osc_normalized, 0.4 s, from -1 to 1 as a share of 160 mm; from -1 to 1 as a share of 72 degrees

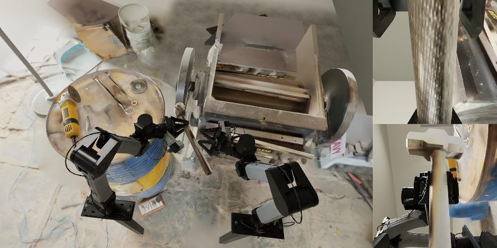R 287 -49 184, 31 95 -2, -2 -2 -100, 92. L 345 21 175, 38 -93 -4, -5 2 -100, 27. Camera -148 -12 988, 52 3 -85, 10 -99 2

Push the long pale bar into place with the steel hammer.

[0.003, 0.002, 0.006, 0.000, 0.000, 0.000, -1.00, -0.002, 0.004, 0.003, -0.003, -0.004, -0.002, 1.00]
